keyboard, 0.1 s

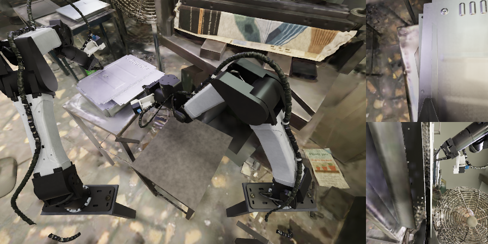R -154 470 488, -73 20 65, -15 -98 12, 2. L -392 493 648, 35 82 46, 77 3 -64, 0. Camera 561, 1 83 56, 100 -1 0

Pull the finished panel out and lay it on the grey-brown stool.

R> d1 s1 x2
